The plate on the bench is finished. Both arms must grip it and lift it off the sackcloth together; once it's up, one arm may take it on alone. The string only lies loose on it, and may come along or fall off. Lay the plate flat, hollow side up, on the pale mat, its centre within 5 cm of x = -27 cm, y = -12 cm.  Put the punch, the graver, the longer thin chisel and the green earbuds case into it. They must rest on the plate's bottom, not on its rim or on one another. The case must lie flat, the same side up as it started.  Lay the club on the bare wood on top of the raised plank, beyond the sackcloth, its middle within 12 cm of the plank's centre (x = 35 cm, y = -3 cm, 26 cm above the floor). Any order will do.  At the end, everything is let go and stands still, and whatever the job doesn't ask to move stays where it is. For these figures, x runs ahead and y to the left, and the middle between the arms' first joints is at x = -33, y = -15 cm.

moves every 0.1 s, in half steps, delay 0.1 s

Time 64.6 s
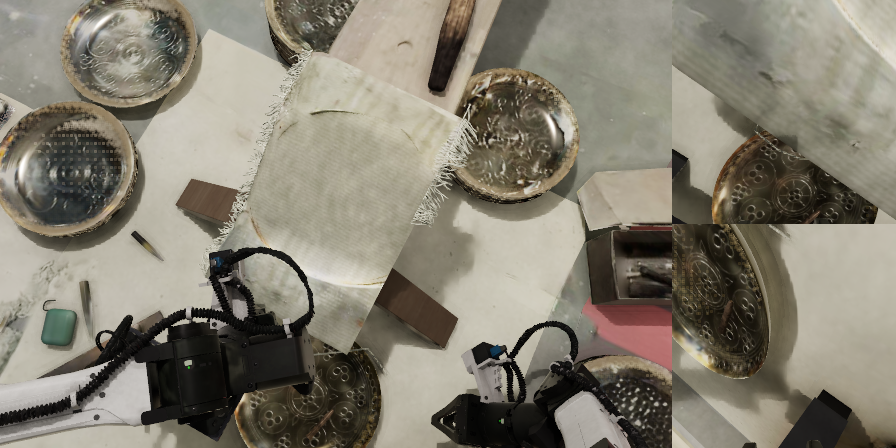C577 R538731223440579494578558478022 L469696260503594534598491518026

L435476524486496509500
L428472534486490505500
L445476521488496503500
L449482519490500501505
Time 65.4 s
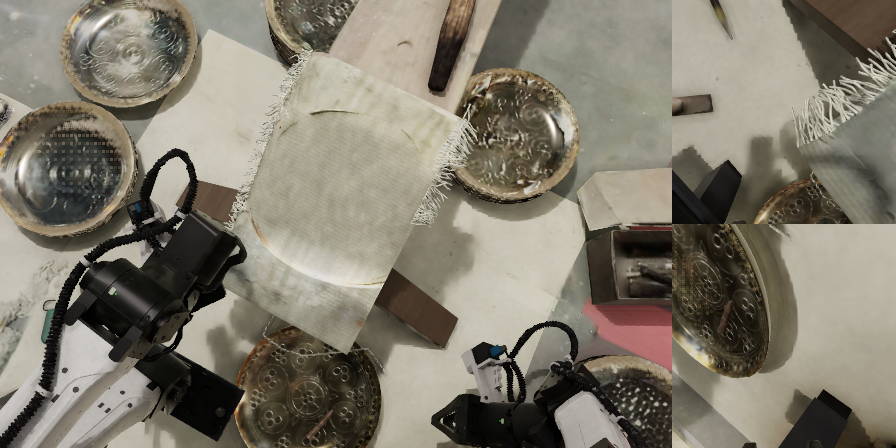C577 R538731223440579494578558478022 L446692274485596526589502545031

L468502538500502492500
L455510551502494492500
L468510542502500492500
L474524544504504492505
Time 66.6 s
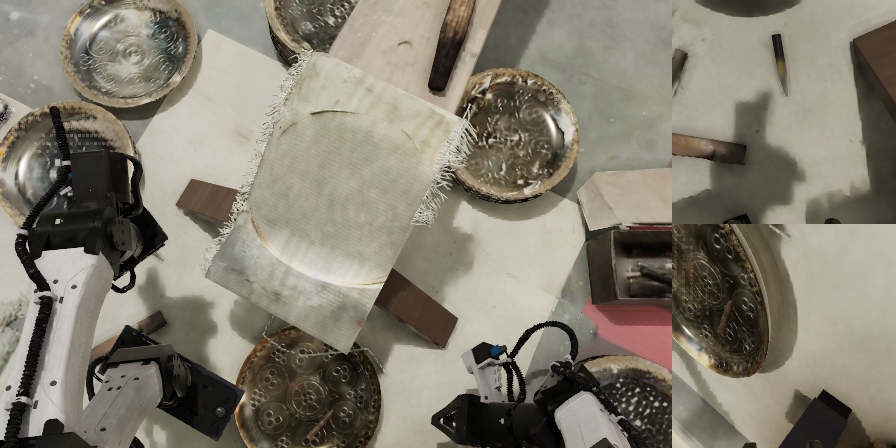C577 R538731223440579494578558478022 L422708288479597515576507564035

L480558541512502493500
L476574539510498493500
L484560533510500493500
L484558535512502493500
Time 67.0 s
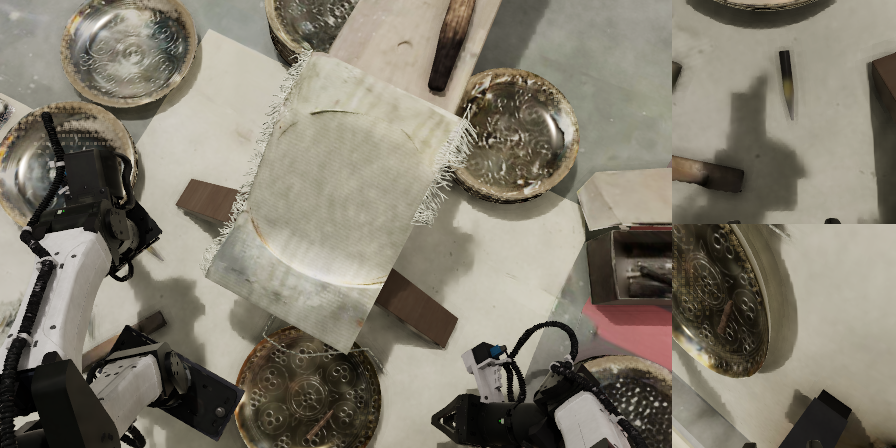C577 R538731223440579494578558478022 L417718291478597513573507568035

L482562539514500493500
L480578535512498493500
L488564529510500493500
L490560531514502493500
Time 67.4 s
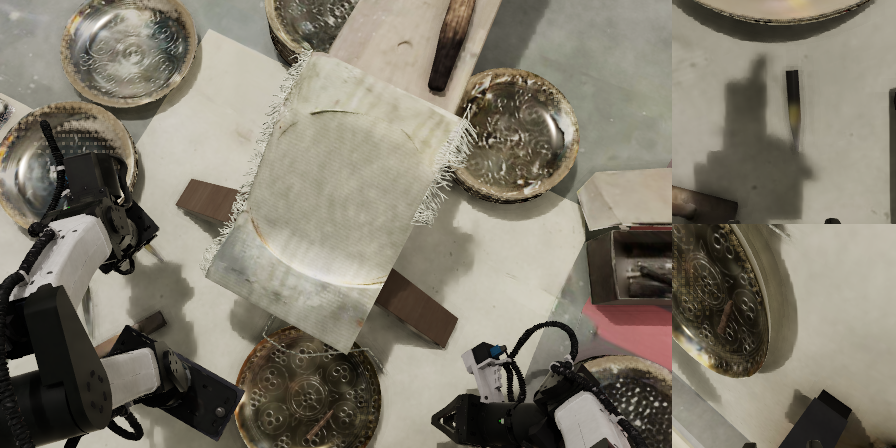C577 R538731223440579494578558478022 L413729293478597511570508571035

L490560533516502495500
L491568525512500493500
L495562520510500493500
L497538524514502495500
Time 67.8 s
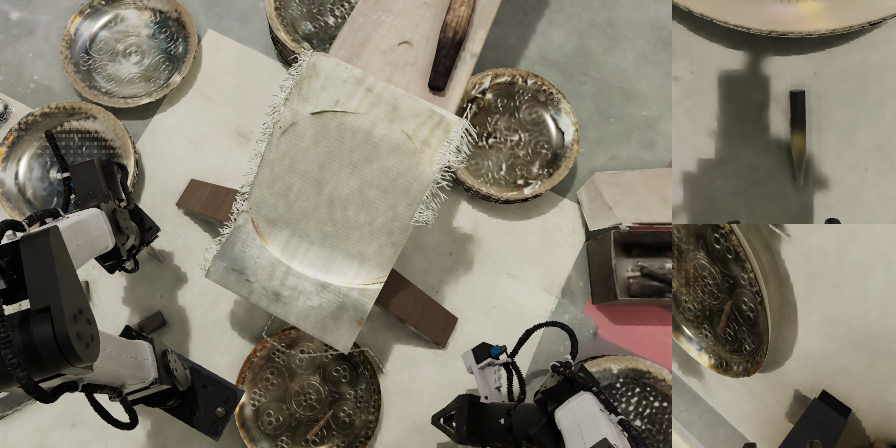C577 R538731223440579494578558478022 L410740295478597511568507573035

L501528522514502495500
L503528516512502493500
L507530510508502494500
L508528504508502492500
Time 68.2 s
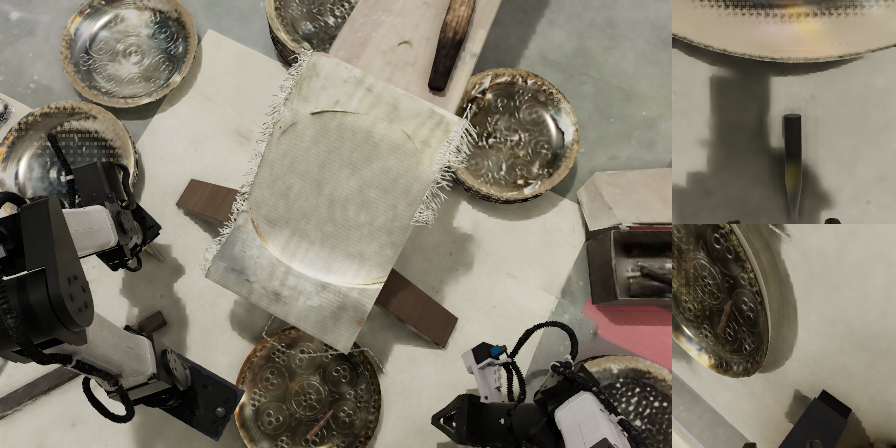C577 R538731223440579494578558478022 L409745297477596514567506574035

L508524504508502492500
L508522506508502492500
L510522503506502492500
L510520503506502492500
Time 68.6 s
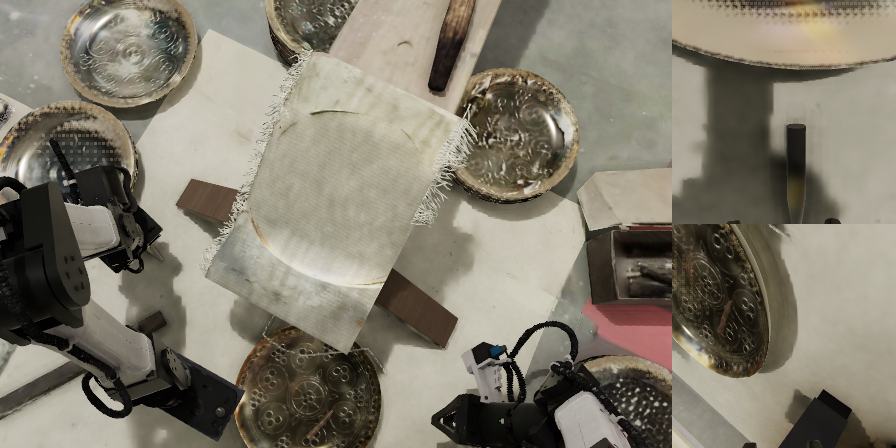C577 R538731223440579494578558478022 L408749297476596514566505575035

L512516503506502492500
L512512501506502492500
L512508501506502492500
L512506499504502492500
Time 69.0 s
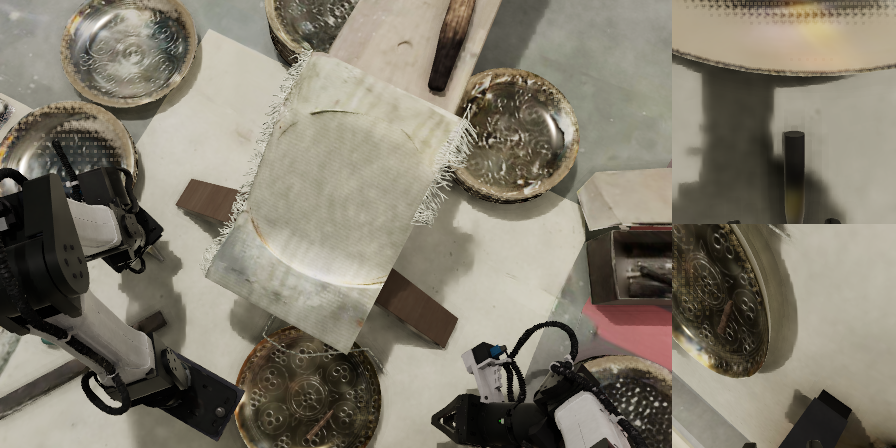C577 R538731223440579494578558478022 L408751298476596515566505575035

L514506497504502492500
L514506497504502492500
L514504495504502492500
L512504497502502492500
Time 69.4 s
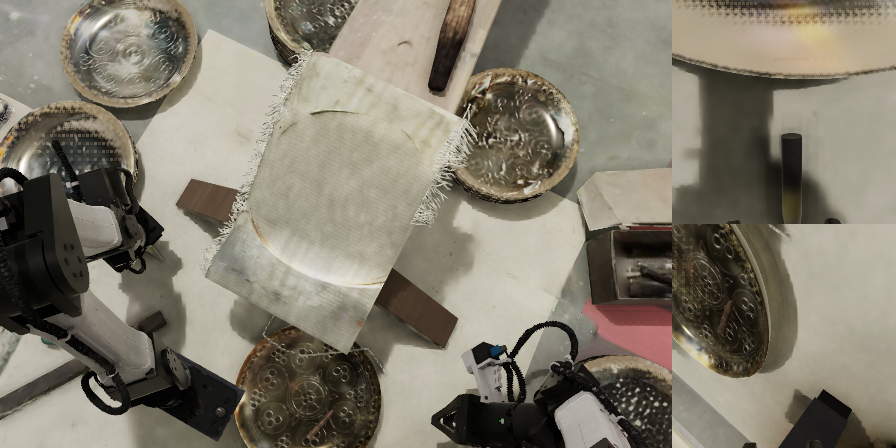C577 R538731223440579494578558478022 L408751298476596516566504575035

L508502500502502494500
L504500502
hold
hold
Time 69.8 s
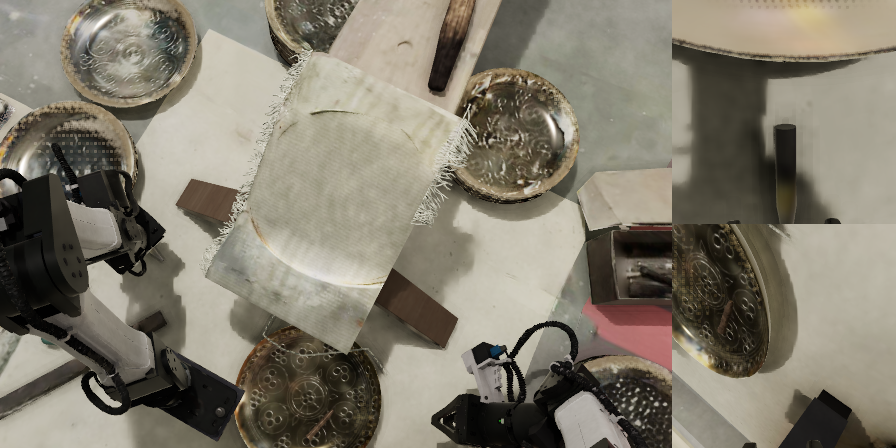C577 R538731223440579494578558478022 L409751298480596516566501575035

hold
hold
L496512506
L495526512
L495536510
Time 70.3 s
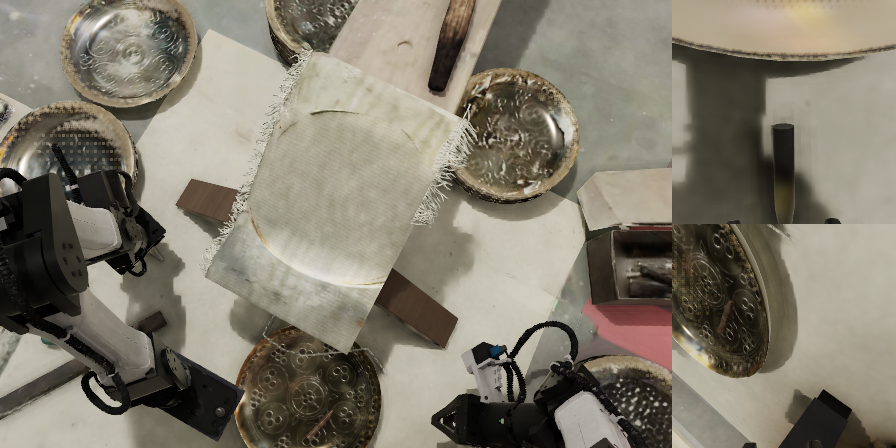C577 R538731223440579494578558478022 L409752297480597516566501575035

L493532514
L489518525506502504500
L488510529508502504500
L489508527508502504500
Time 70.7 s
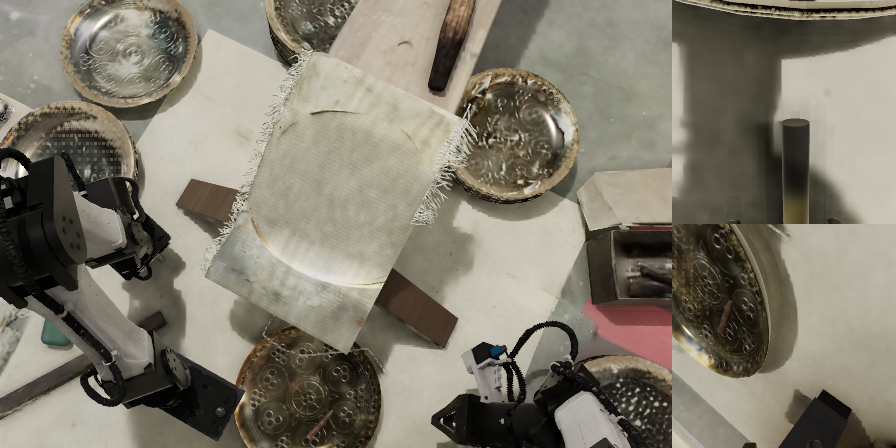C577 R538731223440579494578558478022 L410758295481597513566503575035

L489508525506502504500
L491508523506502504500
L491508523504502504500
L491508521
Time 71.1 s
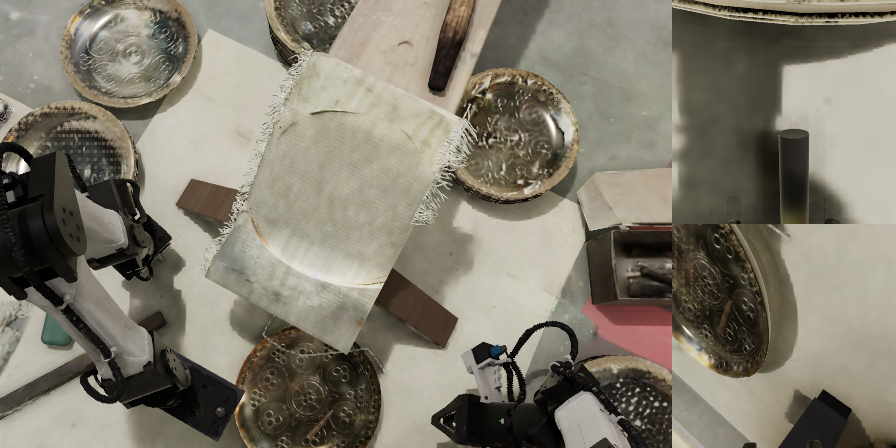C577 R538731223440579494578558478022 L410760296481597514566502575035

L491506521
L491506521
L491504521
L491504521
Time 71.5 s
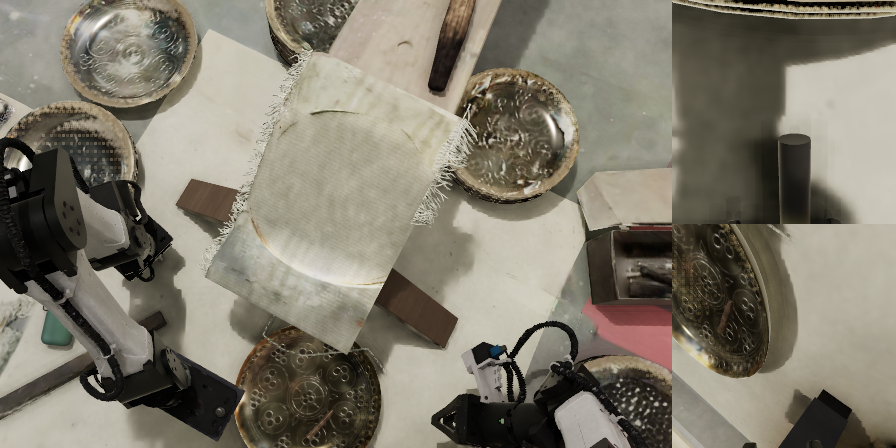C577 R538731223440579494578558478022 L410761296481597514566502575035

L491504521
L491506521
L491506521504502502465
L491506521504502502465
L491506515502500504485
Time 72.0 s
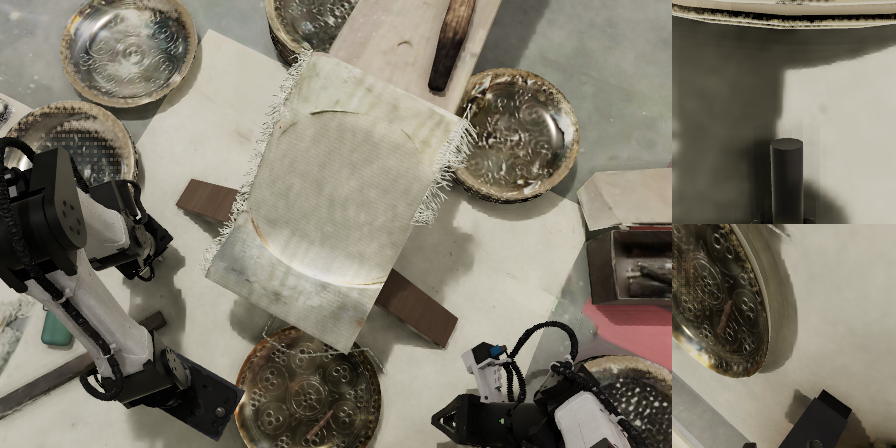C577 R538731223440579494578558478022 L410762297481597516566501575013

L495506510500500502490
L495506510500500502490
L495506510500500502490
L495506510
L495506510
L495506510
L495506510
L495506510
L495506510
L495506510
L495506510
L495506510
L495506510
L495506510
L495506510
L495506510
L493478512
L491448515
L493412516500508504490
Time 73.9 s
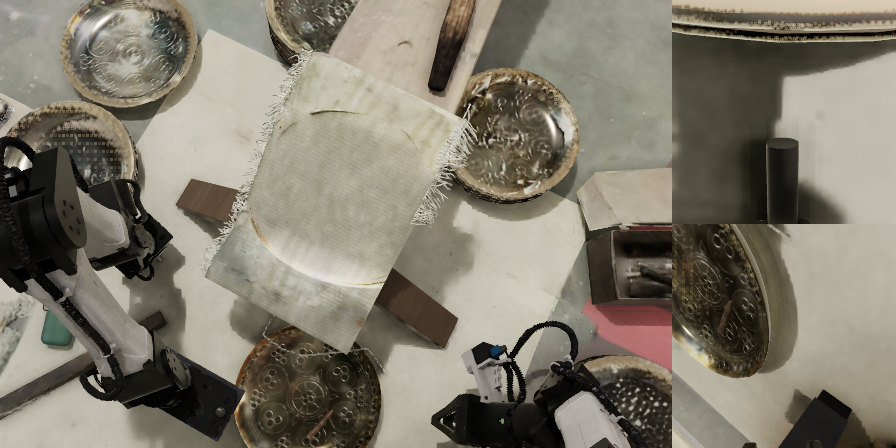C577 R538731223440579494578558478022 L410761297481597516566501575011

L493380522500514504490
L505368510496530506490
L519370489488542505490
L538374466482550503490
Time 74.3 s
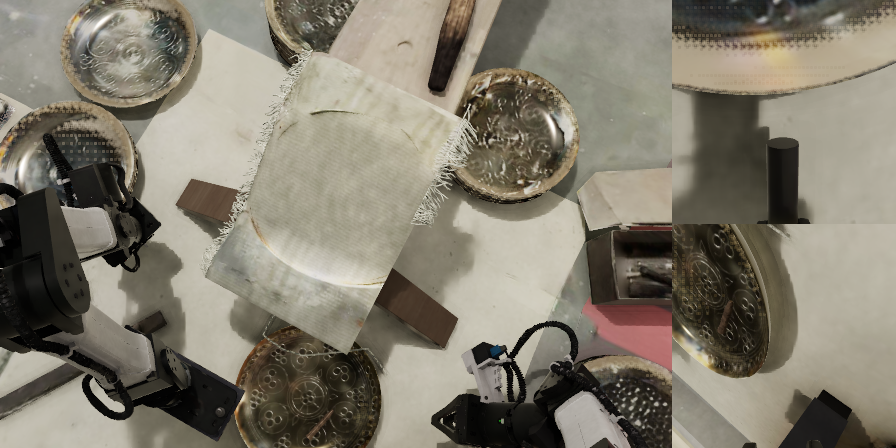C577 R538731223440579494578558478022 L408744301479595522571500570011

L548374457480556503490
L561376450480560503490
L565376448482560505490
L571378440482560503490
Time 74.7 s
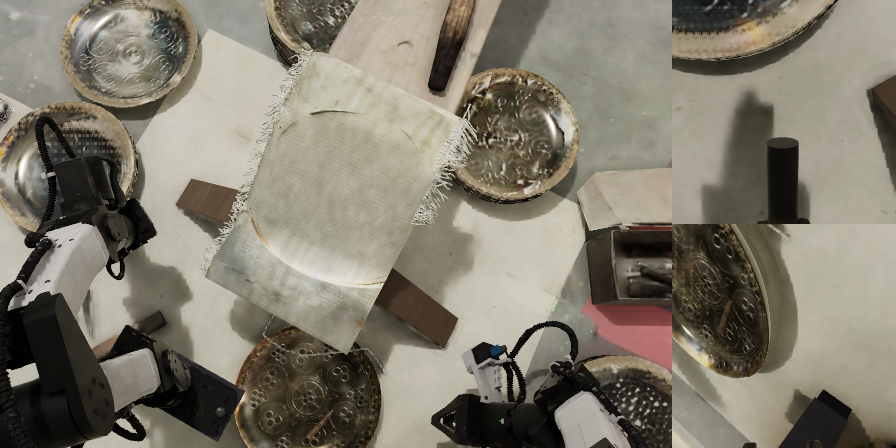C577 R538731223440579494578558478022 L414725296481596523586505551011

L572382432482558503490
L574388426482558503490
L578394421484558503490
L578406419484556503490
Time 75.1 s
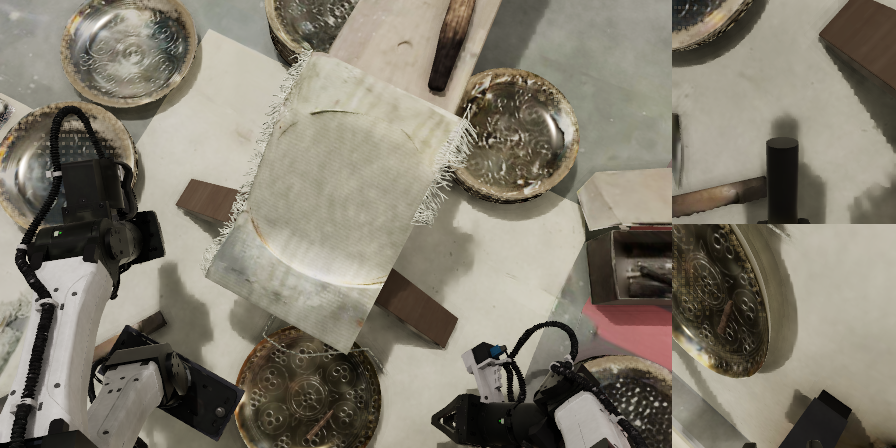C577 R538731223440579494578558478022 L425708289485596524597509523011

L577414417486554503490
L574430420488552503490
L570442422490548503490
L547458437492532500490
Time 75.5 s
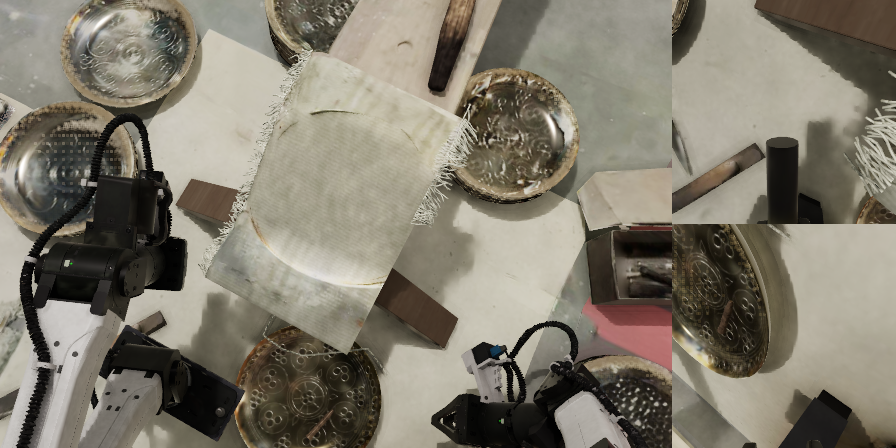C577 R538731223440579494578558478022 L438697280492597525599510492011

L545464439494530500490
L549466441496530498490
L541468454500524498490
L541470454500524498490
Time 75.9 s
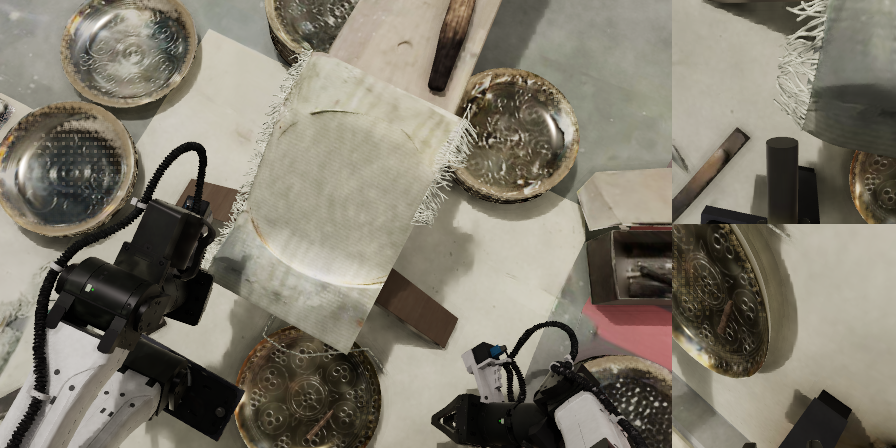C577 R538731223440579494578558478022 L448694271498598521594509467011

L545474449500524496490
L536476460502520496490
L536480456504520496490
L537484452504522494490
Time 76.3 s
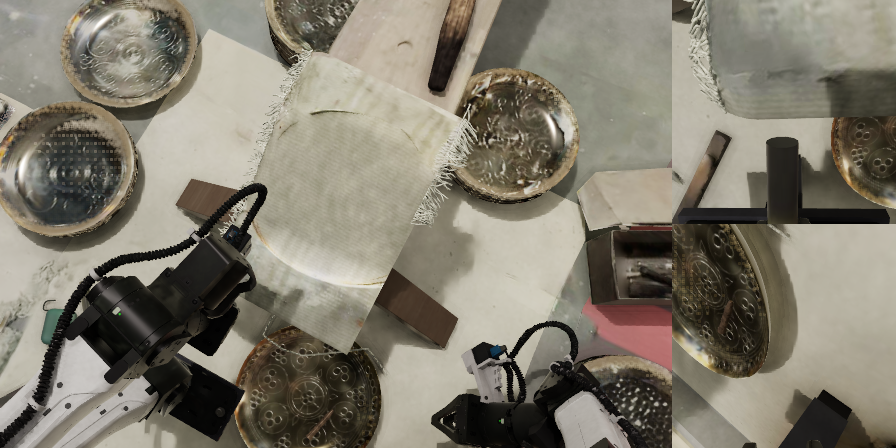C577 R538731223440579494578558478022 L456694264502598519586508450011

L551492437504536494490
L549500437504536494490
L543512439504532494490
L541524444504530496490
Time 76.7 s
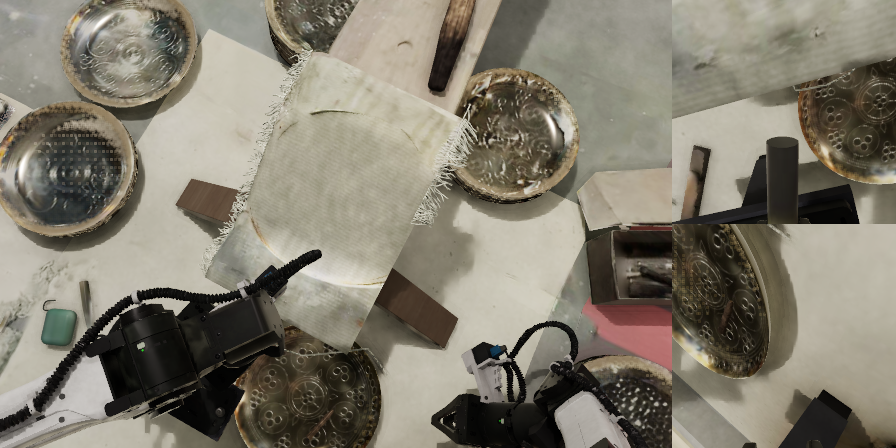C577 R538731223440579494578558478022 L464694254509598516571505429011

L530520466506516496490
L538524472508516492490
L546532471510520491490
L543530474510520491490
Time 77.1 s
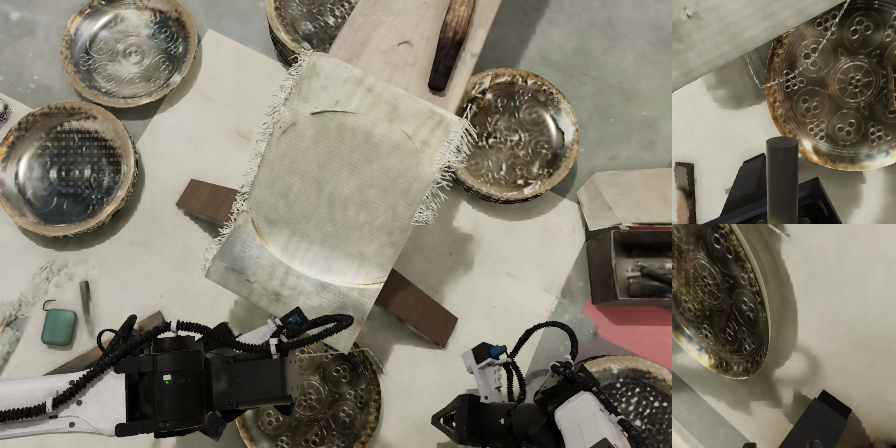C577 R538731223440579494578558478022 L469699245513598513557504418011

L551536473509522489490
L557540477509522485490
L557542475511524487490
L561546475509526485490
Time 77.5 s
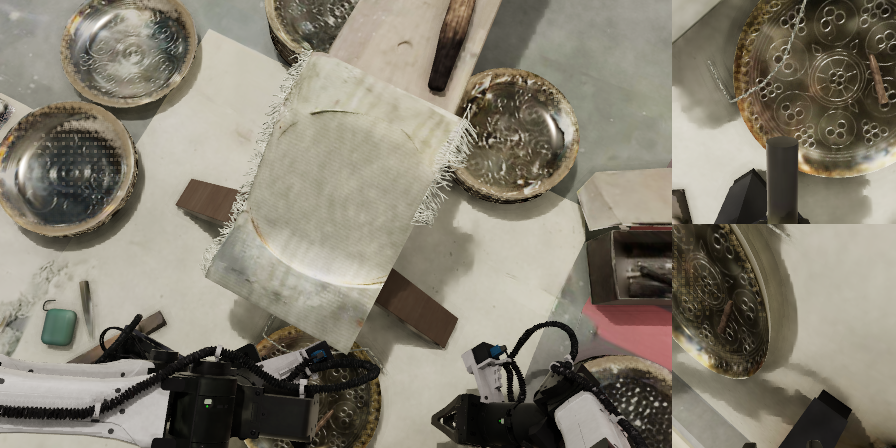C577 R538731223440579494578558478022 L474707239513598512544505410011

L567550476509528483490
L569556476509530481490
L557536483509524483490
L559536485507522480490
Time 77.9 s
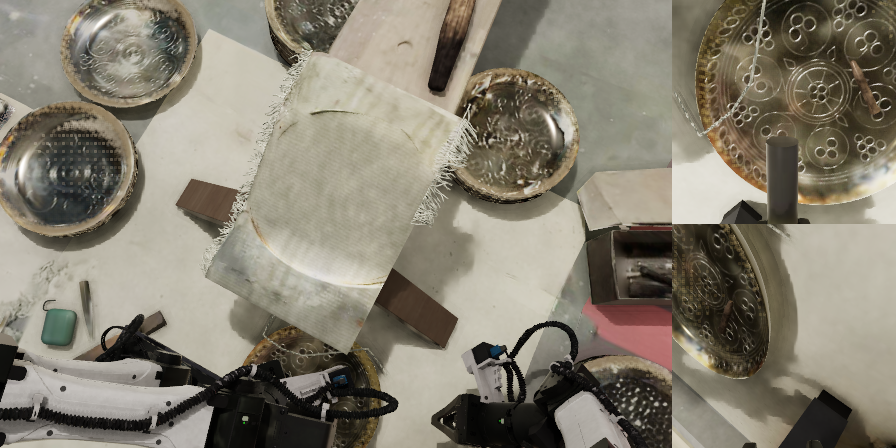C577 R538731223440579494578558478022 L480718235515598511532506405011

L561542488507524480490
L561562486507526484490
L551544489505522486490
L558542491501522480490
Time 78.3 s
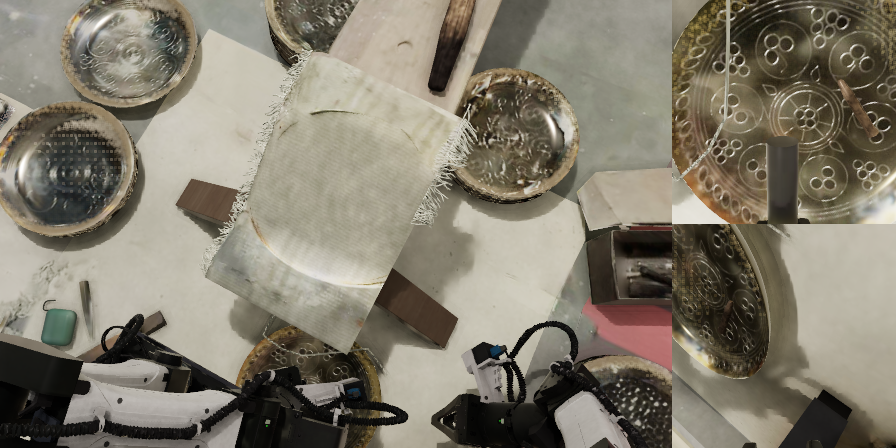C577 R538731223440579494578558478022 L485728233518598510522506403011

L562548492497522478490
L558566495495524482490
L548550493495520484490
L548542491493518482490
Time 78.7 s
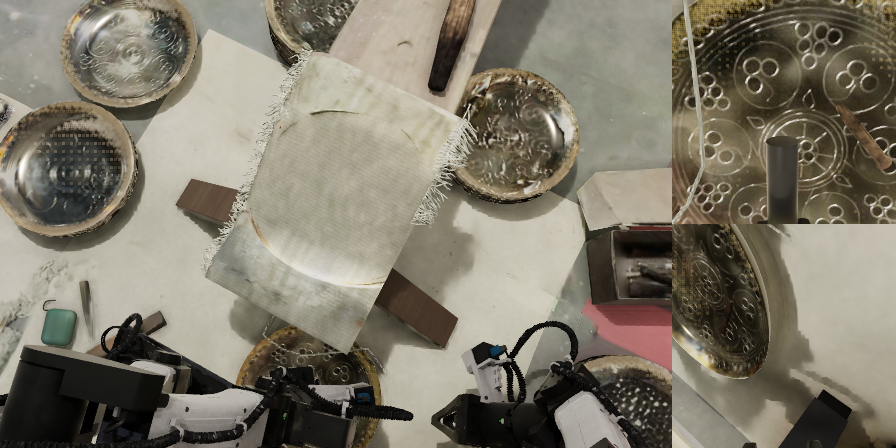C577 R538731223440579494578558478022 L488738233520598508514506401011

L548538491493514480490
L536546496493512486490
L526542497495510488490
L530520494495510488490
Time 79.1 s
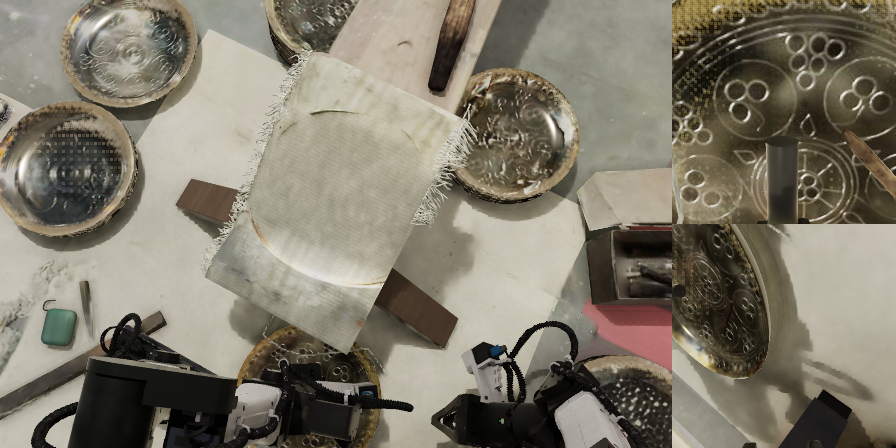C577 R538731223440579494578558478022 L491747233523597505509503400011

L530512492497508488490
L524512495497506490490
L516516495500504494490
L510516495
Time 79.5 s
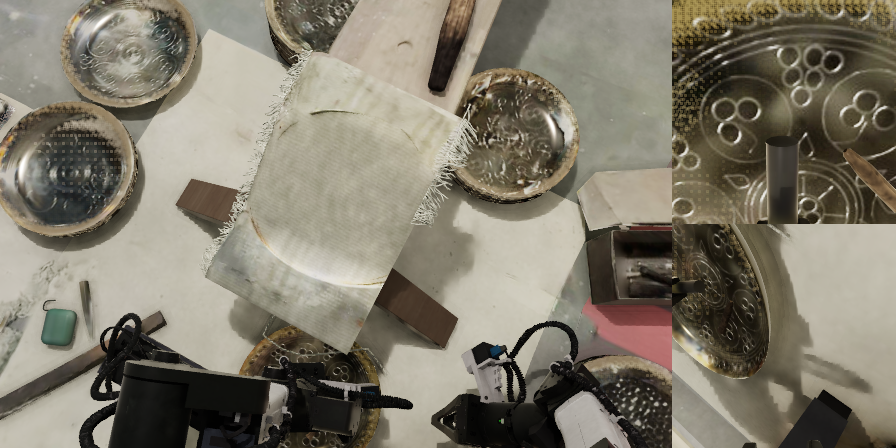C577 R538731223440579494578558478022 L492751233525597503506502400011

L510514497
L508514498
L506516498500502498490
L506512498
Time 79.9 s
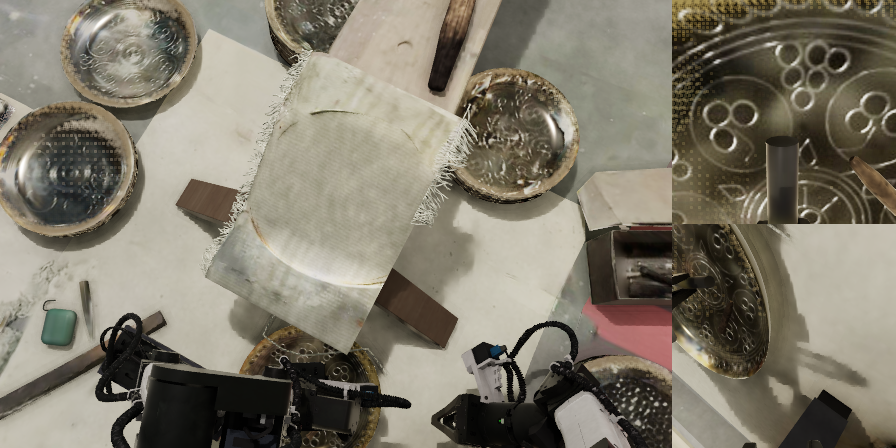C577 R538731223440579494578558478022 L492754233525597503506502400011

L510506497
L512500495
L512498495
L510498495
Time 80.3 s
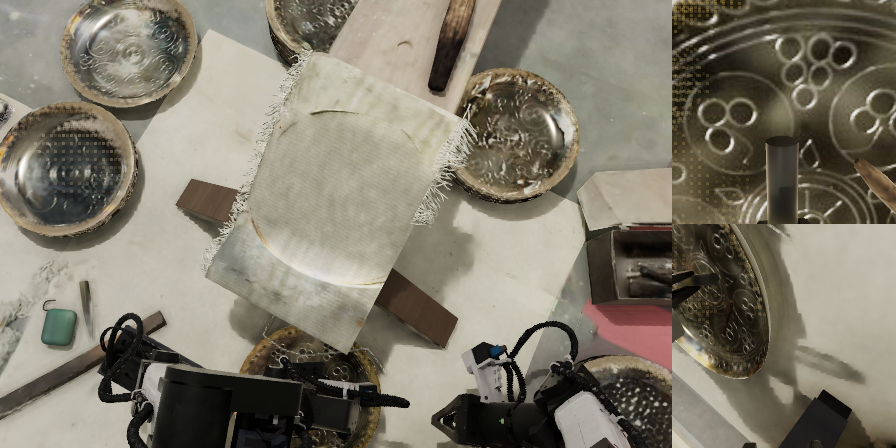C577 R538731223440579494578558478022 L492755233525597503506502400011

L510498497
L508500498
L508500498
L506500498
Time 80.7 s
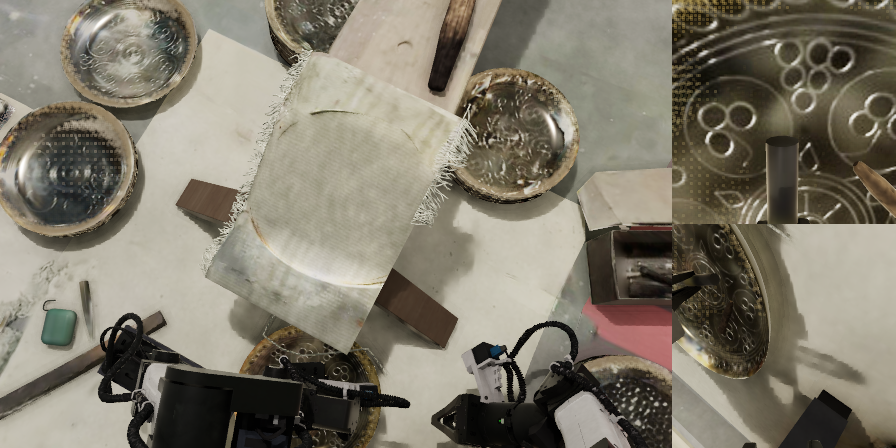C577 R538731223440579494578558478022 L492755233525597503506502400011

L508498498
L508498498
L506498498
L506498500
hold
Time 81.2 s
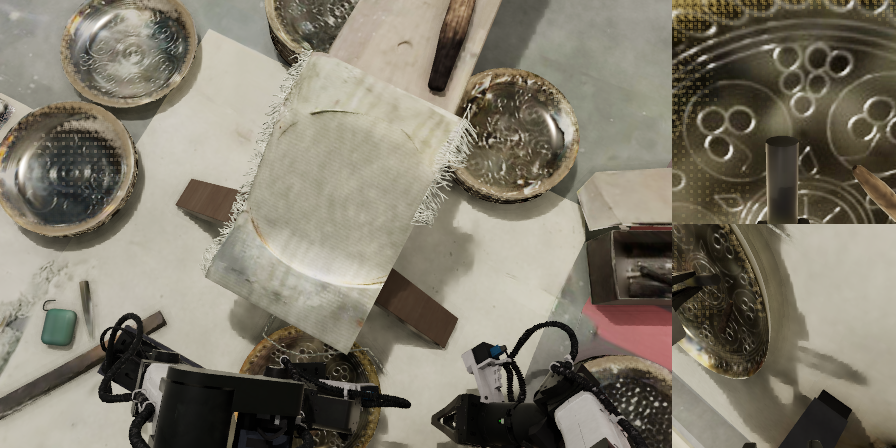C577 R538731223440579494578558478022 L493755233526597503505502400011

hold
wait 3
L504506498500500498490
L508514498500500496490
L508520500
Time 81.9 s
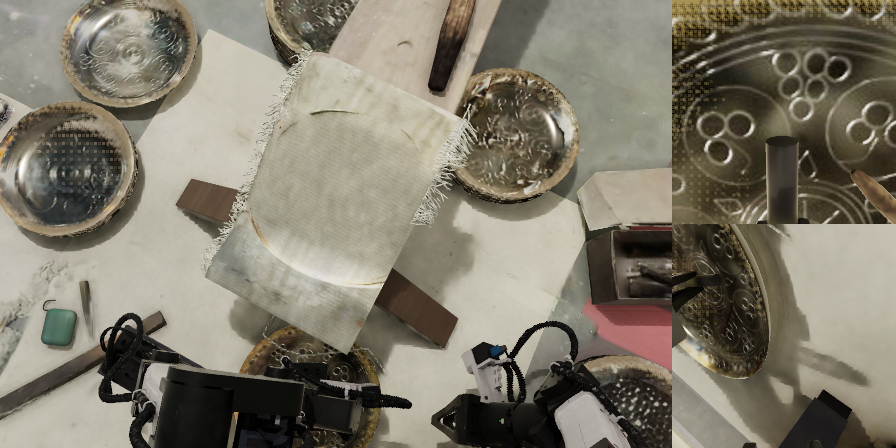C577 R538731223440579494578558478022 L493755233526596503505502400011

L508520500
L508516500
L508514500
L506512500
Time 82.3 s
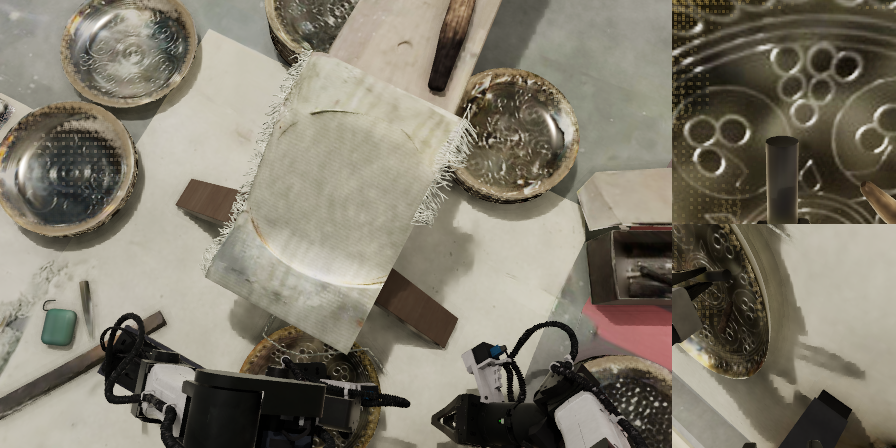C577 R538731223440579494578558478022 L493759233526597503505502400011

L506510500
L506504500500500498514
L504502500500500498513
L502500500500500498511
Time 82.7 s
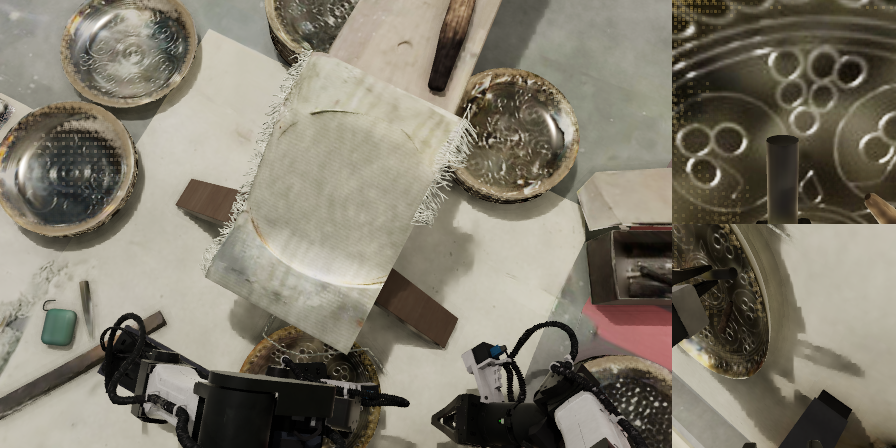C577 R538731223440579494578558478022 L494760233527596503505502400017

hold
hold
L496502500
L492474500500500504500
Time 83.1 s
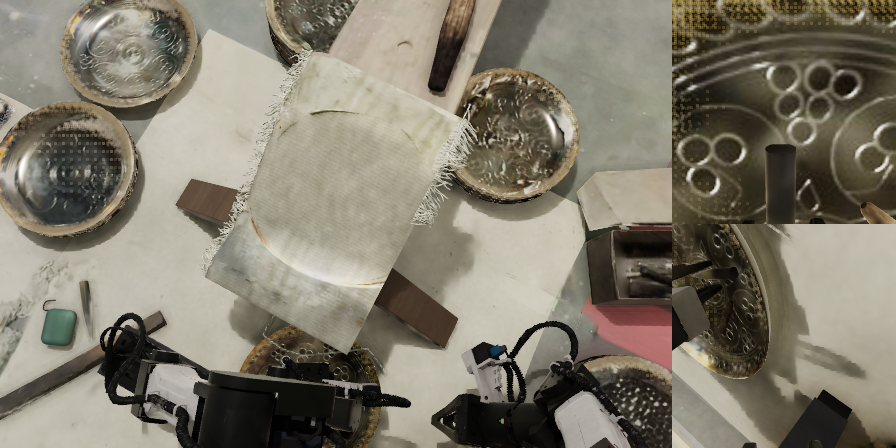C577 R538731223440579494578558478022 L494760233528596503505501400023

L488444503
L482410501500498506500
L476390499502498508500
L442386497505496518500
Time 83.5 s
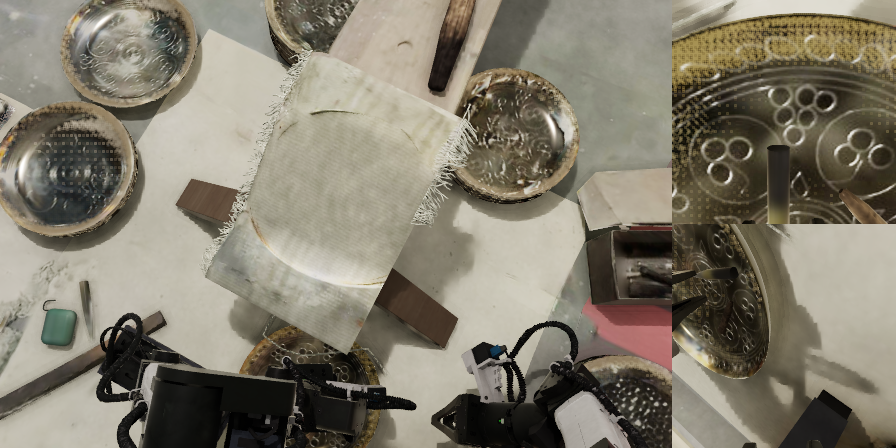C577 R538731223440579494578558478022 L498750232533594502505500400023

L414388495508494528500
L398384504504488532500
L397380518504482532500
L388386542498470534500
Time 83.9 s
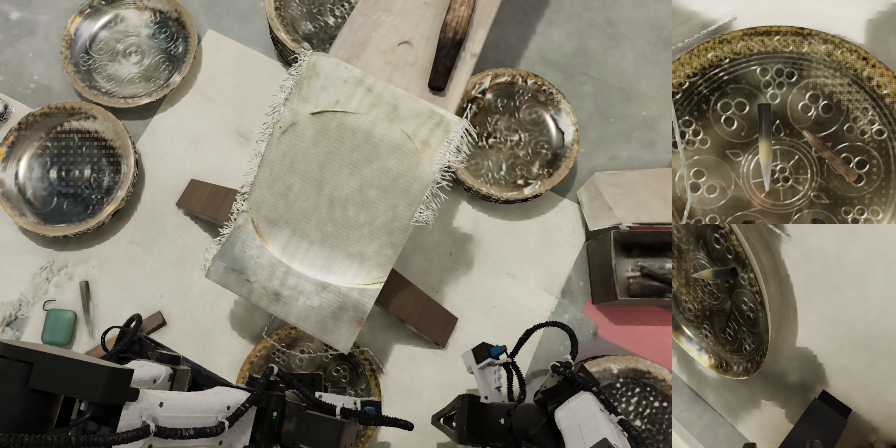C577 R538731223440579494578558478022 L493730229532595500504499400023

L381394553494462538500
L381414563488454539500
L387428558484452539500
L393444552482452535507
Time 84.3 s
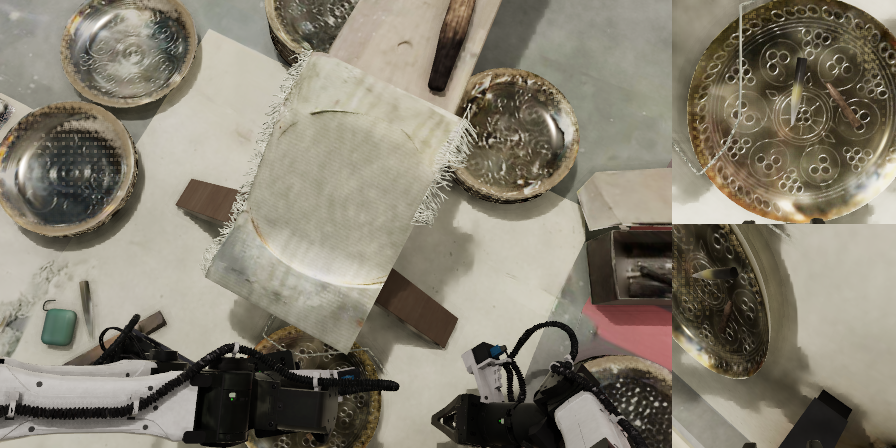C577 R538731223440579494578558478022 L483713238524597503523497403023

L400450546480456531507
L408454541481458525509
L414454537481460521505
L416460535481462519508
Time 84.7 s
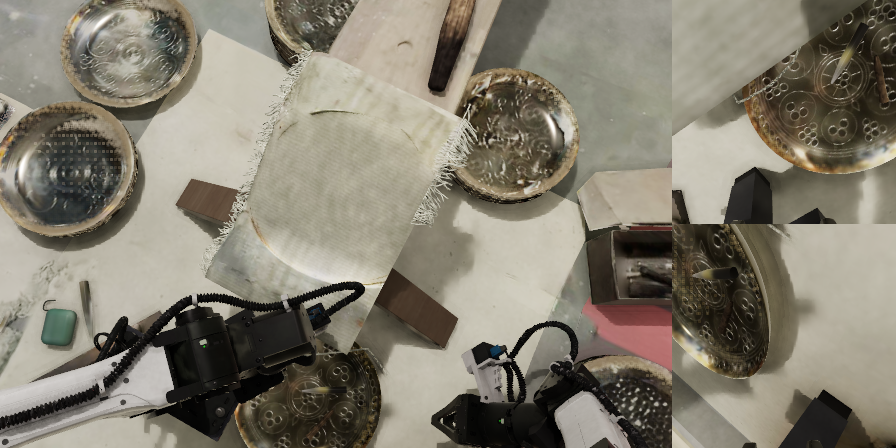C577 R538731223440579494578558478022 L471706249512599500552494414033

L418464533481464517506
L414472531483464515508
L413478527483466515506
L436484510485480511500
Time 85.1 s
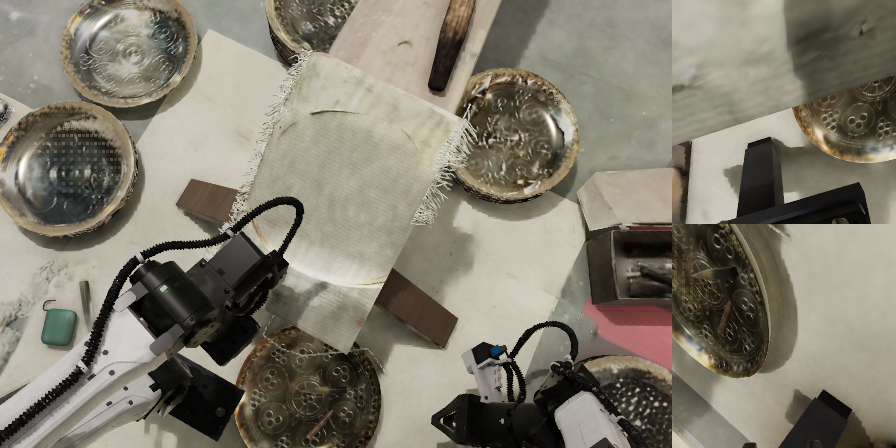C577 R538731223440579494578558478022 L460702259506600496573493433042

L436488508486484509506
L433492514488482509505
L431494516488478509500
L427498514490480509506
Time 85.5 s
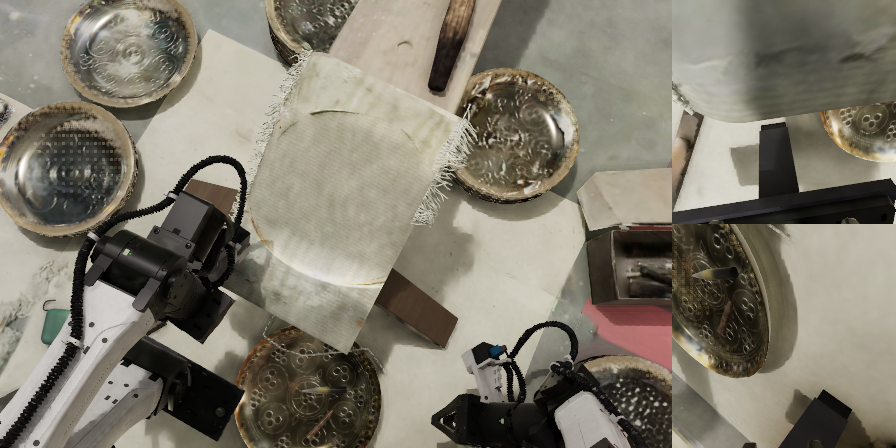C577 R538731223440579494578558478022 L451702264505600492584492447049

L423504512492484508506
L413508517495480510500
L437506512497490510500
L436512508498496508505
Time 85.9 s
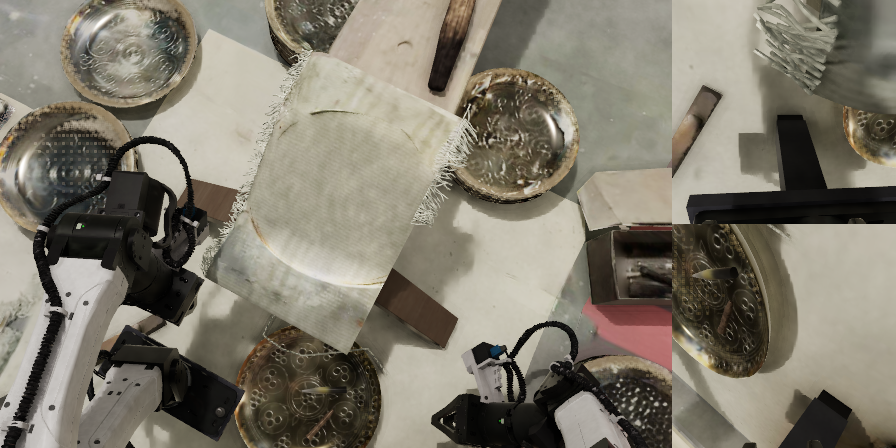C577 R538731223440579494578558478022 L440704268505599488592491462054

L428516504498496508505
L412526503498488508500
L432522496496494508500
L435528490496498506506
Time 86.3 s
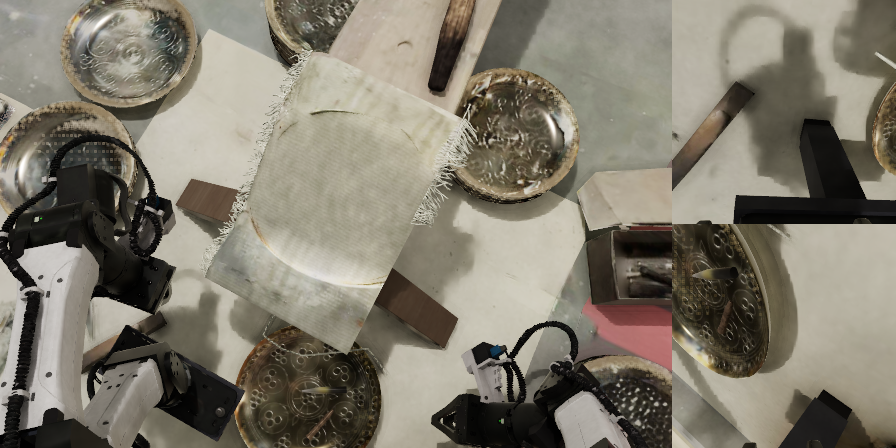C577 R538731223440579494578558478022 L429707271505599491595493471059

L433532482496498506506
L419540477496494504500
L439532479496498504500
L441532479498502504500
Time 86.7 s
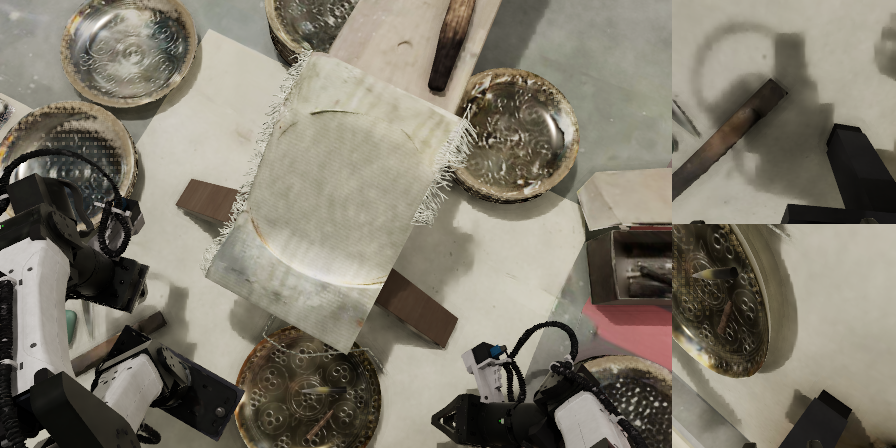C577 R538731223440579494578558478022 L418712271504600492597494477064

L439536477498502504500
L428544472498498504500
L446534475
L447536477500502504500
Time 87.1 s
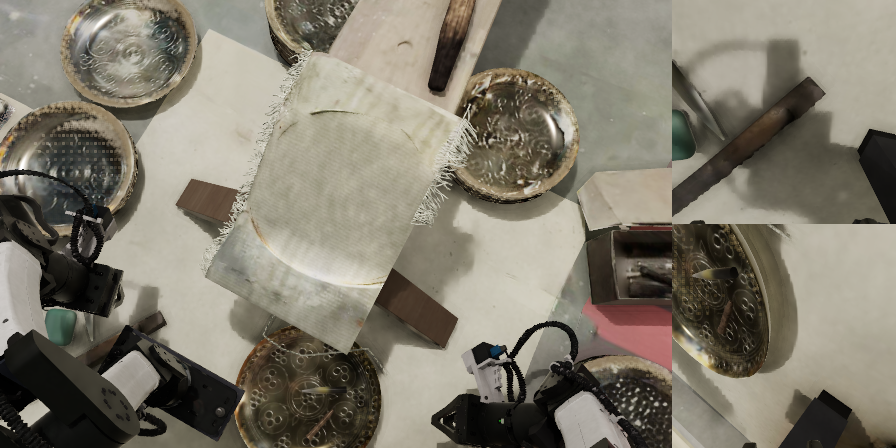C577 R538731223440579494578558478022 L407718270504600494598495481064

L442538473500500504500
L432548466500496502500
L452538473
L453538477502502502500
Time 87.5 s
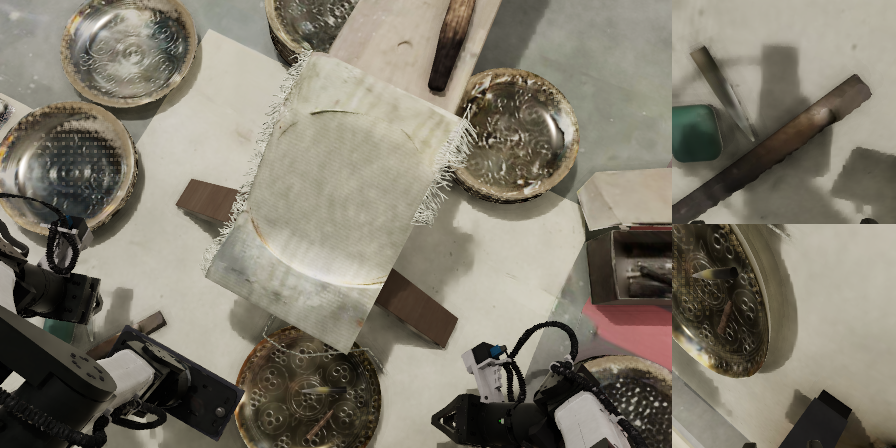C577 R538731223440579494578558478022 L397724267502600497599497485064

L448542475504502502500
L438550467504498500500
L455538479
L453538487508502502500
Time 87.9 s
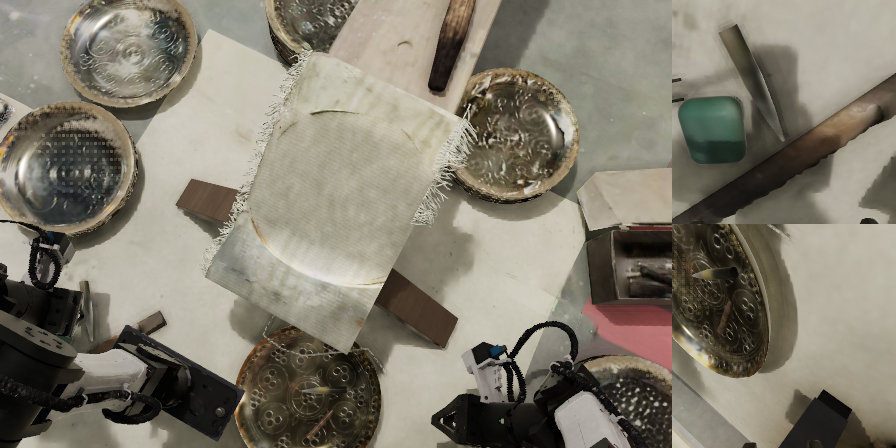C577 R538731223440579494578558478022 L389731263502600498599497487064

L450536493512500503500
L445540491514498503500
L450536493512498503500
L462520502510500503500
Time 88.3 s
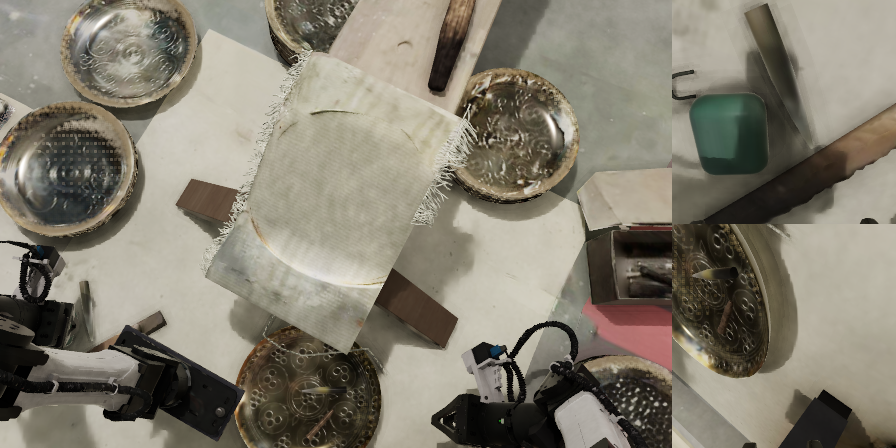C577 R538731223440579494578558478022 L382739260502600501599498489064

L470516504510500503500
L478516503510500501500
L484518501510498499500
L488518501508498498500
